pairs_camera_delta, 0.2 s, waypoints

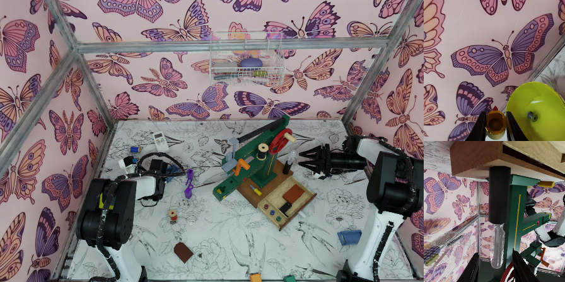R 329 65 892, -95 -2 31, -21 78 -59, 35. L -355 167 853, -98 1 22, 22 10 97, 23. Camera 880, -2 -64 -77

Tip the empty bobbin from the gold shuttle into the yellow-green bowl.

R: position x=+30 y=+26 z=-9 rotation rx=-2.3 ry=+7.2 rz=-8.5 grip=+6 | L: position x=+36 y=+0 z=-4 rotation rx=+6.1 ry=+7.9 rz=+2.2 grip=-11
